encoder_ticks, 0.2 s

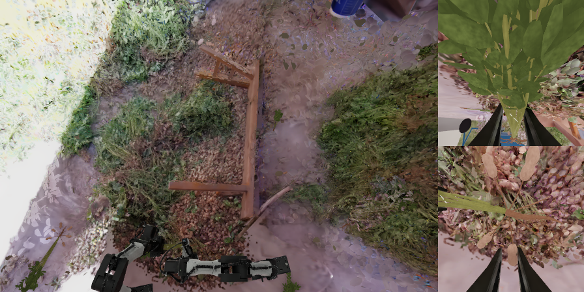R joints 79 128 93 -52 15 76, 124 50 129, 26 -1 -97, 4 -100 2, 25. L joints -25 104 36 -16 24 -109, 204 187 78, -8 -41 -91, 99 -15 -2, 32. Camera 70 -101 1520, 44 -8 -89, -18 -98 0
2944,3509,3102,1455,2219,2914,25,1758,3233,2462,1871,2319,813,32

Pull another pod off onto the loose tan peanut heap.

2935,3511,3084,1476,2219,2894,18,1758,3233,2462,1871,2319,813,0
